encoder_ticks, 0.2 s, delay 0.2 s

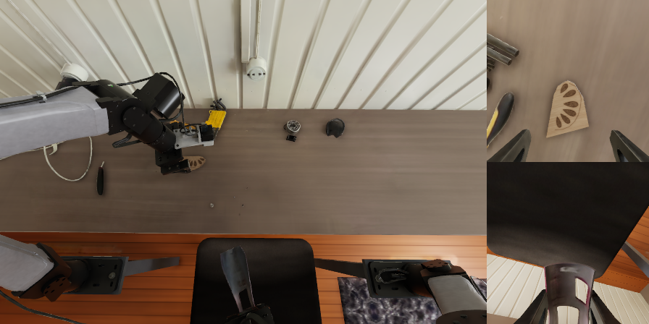R joints 104 128 84 -46 2 -95, -94 -13 -47, 3 0 -100, -32 95 -1, 39. L joints -35 105 74 -47 10 41, 293 167 55, 5 -23 -97, -97 -23 0, 80. Camera 57 1 551, 41 1 -91, 1 -100 0
3230,3502,3001,1527,2072,966,39,1651,3246,2888,1509,2160,2513,80

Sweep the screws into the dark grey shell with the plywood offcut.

3224,3525,2991,1571,2076,952,0,1651,3246,2888,1509,2160,2513,80
